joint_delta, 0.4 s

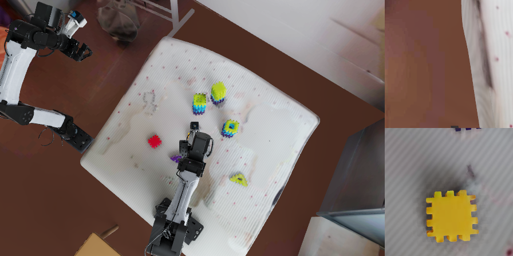R joints 19 68 39 -26 -12 -14, 274 -179 106, 46 38 -80, 60 -80 -3, 73. L joints 12 76 97 -83 6 11, 274 352 315, 48 0 -88, 0 -100 0, 94. Camera 30 -353 1234, 25 18 -95, 60 -80 0

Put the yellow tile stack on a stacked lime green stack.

R496491427624485492499 L500500500500500500501
